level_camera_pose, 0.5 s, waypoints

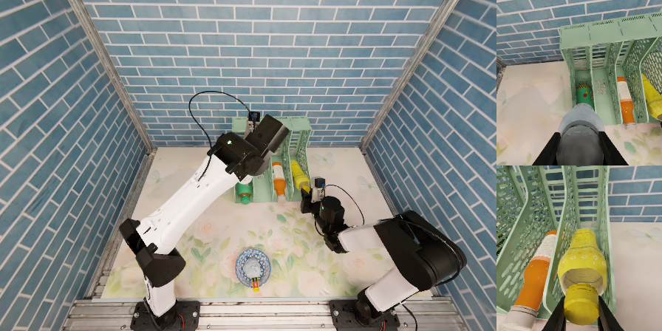R 240 698 451, -17 29 94, 99 5 16, 29. L 3 453 429, -7 63 77, 99 11 0, 37. Camera 800, 1 77 64, 100 -1 0
R560675363483529594599505516029 L501613357493563577599511500037

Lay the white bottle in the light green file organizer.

R559689360491547588599500510012 L521606354495537593600498507020
